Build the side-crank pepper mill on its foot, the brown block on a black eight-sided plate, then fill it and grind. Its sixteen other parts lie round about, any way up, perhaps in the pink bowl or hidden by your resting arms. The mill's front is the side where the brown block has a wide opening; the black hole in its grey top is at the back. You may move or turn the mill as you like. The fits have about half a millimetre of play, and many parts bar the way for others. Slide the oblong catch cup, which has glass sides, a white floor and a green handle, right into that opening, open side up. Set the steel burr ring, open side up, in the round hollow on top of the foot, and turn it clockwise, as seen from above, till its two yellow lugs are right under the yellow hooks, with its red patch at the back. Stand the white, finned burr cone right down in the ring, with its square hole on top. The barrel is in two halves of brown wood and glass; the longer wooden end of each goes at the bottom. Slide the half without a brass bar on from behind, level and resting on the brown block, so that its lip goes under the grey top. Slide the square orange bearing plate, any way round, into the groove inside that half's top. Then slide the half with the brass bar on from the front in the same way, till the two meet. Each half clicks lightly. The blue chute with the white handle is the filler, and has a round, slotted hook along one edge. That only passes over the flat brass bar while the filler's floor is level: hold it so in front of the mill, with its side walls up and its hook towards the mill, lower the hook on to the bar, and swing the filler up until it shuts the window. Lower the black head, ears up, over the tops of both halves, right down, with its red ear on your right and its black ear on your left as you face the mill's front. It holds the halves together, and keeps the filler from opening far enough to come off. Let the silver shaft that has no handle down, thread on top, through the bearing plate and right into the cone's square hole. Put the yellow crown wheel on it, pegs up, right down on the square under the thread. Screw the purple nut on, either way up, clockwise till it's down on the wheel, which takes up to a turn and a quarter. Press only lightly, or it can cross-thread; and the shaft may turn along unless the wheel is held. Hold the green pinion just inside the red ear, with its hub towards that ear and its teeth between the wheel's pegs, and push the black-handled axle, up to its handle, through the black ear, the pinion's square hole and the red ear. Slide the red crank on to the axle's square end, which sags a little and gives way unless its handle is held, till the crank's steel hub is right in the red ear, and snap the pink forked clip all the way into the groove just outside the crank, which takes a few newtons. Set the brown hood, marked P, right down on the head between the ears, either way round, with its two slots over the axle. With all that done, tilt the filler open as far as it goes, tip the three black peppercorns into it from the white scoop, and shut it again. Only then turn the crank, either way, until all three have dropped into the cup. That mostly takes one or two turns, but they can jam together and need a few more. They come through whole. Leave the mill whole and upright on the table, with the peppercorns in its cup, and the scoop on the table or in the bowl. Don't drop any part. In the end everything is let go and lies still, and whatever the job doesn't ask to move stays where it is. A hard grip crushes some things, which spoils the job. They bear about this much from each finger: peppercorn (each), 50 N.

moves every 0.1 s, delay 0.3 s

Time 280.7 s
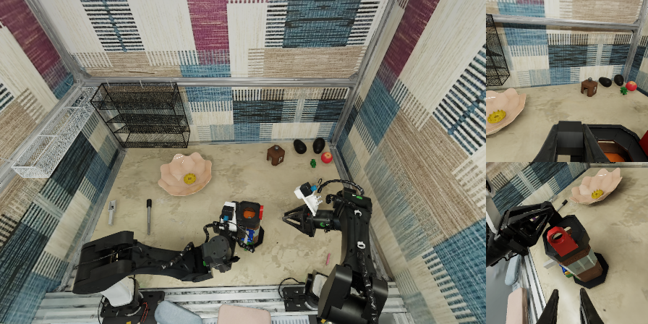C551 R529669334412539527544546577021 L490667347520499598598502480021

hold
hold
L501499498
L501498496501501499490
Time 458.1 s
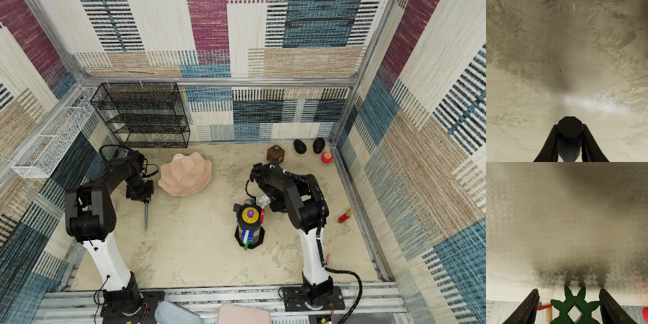C551 R544721373548588499498502600060 L391713378497600503598502522020

R497493506503500519500
R496494506503500526500
R495493507502500532500
R493493508503499535500
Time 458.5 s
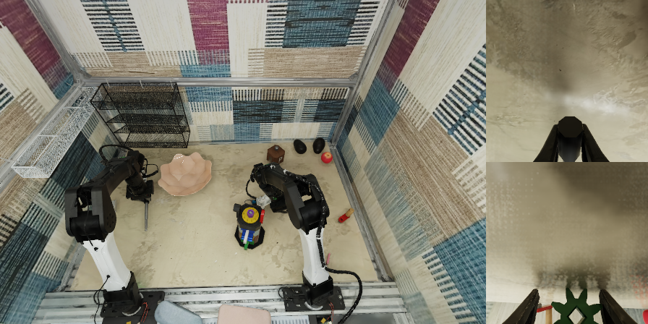C551 R545722372545589499498503600060 L391713378497600503598502522020

R491493509503498536500
R489492510504497535500
R488492509505497533500
R488491509505497532500
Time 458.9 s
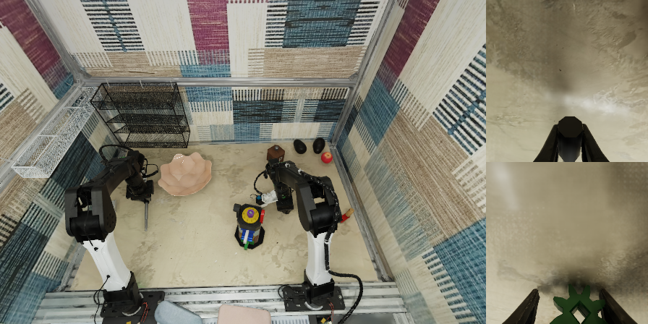C551 R545722371519598496500504600060 L391713378497600503598502522020

R488491509506497527500
R487491509506497522500
R488492510506497515500
R490492510506497510500
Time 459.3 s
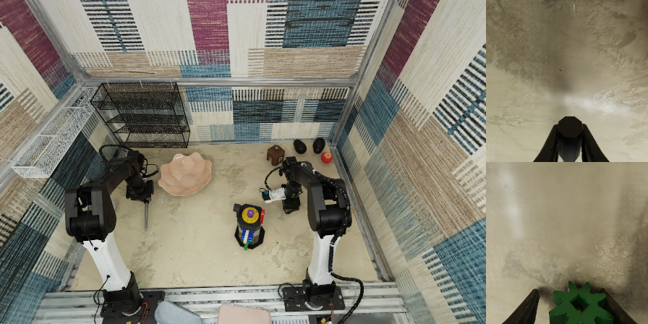C551 R545722371490599495501505600060 L391713378497600503598502522020

R492492510506498507500
R495492510506499504500
R497492511506500503500
R498492511506500503500
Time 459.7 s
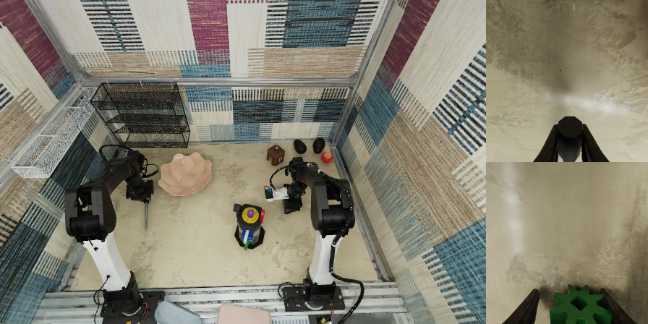C551 R543722371477597495499505600060 L391713378497600503598502522020

R498492510505500502500
R499493508505500501500
R499493506504500500500
R500493505503500500500
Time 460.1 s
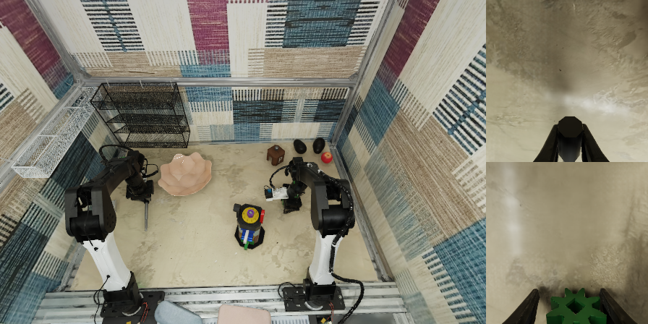C551 R542722372475597496498504600060 L391713378497600503598502522020

R501494503
R501495502
R500496502
R500497501
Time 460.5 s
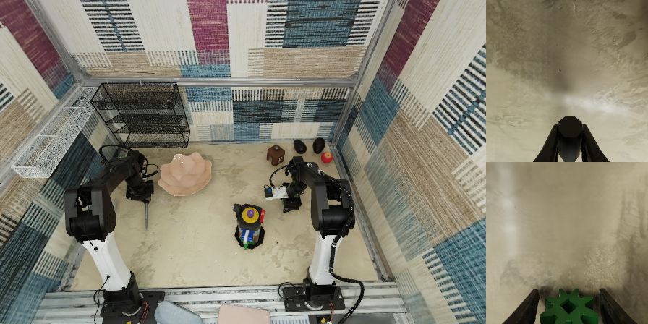C551 R541722373474597498498501600060 L391713378497600503598502522020

hold
hold
hold
hold
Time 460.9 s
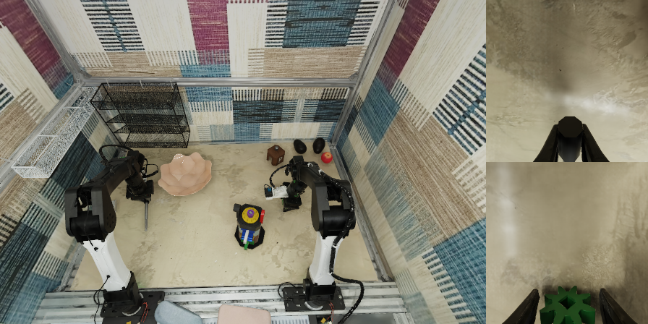C551 R541721374474597499498500600060 L391713378497600503598502522020

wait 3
R501501497499497500500
R501502496499494500500
R500502497499495500500
R500503497499497500500
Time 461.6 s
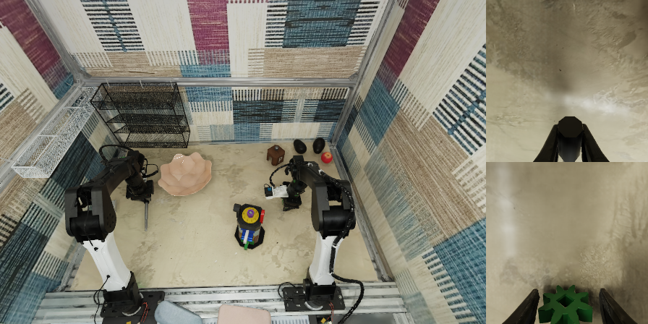C551 R541720374474597499497500600060 L391713378497600503598502522020

R500503498499499500473
R500503498499499500473
R500503498499500500485
R500503498499500500491
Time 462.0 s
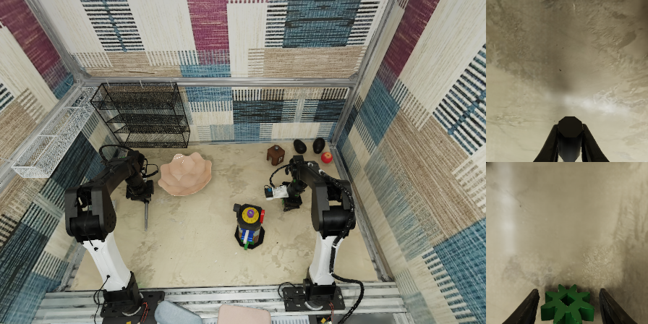C551 R541720374474597499493500600047 L391713378497600503598502522020

R500503498499500500491
R500503498499500500491
R500501498
R500498498
R500489498
R501479498
R500474500
R500473500
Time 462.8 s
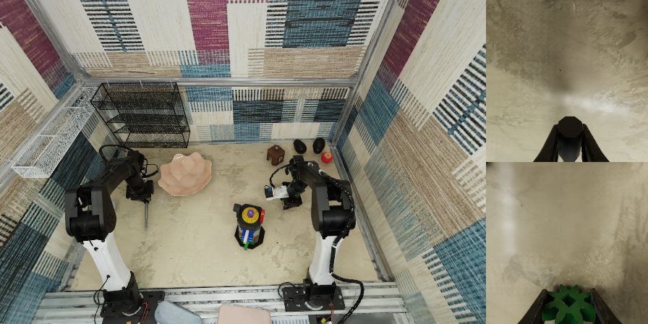C551 R541720373474597498493500600042 L391713378497600503598502522020

R500482498
R500490497
R500496497
R500496499
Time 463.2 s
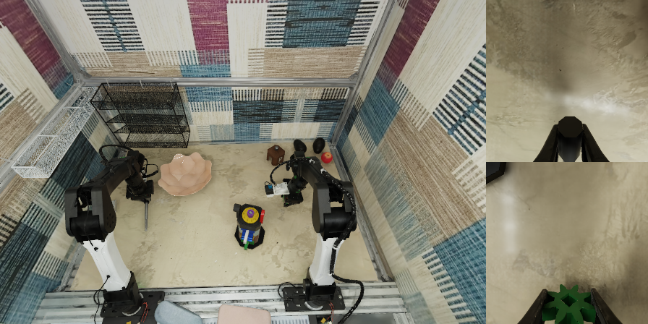C551 R541713374474597498493500600042 L391713378497600503598502522020

R500496501
R500496501
R500497502
R500497501
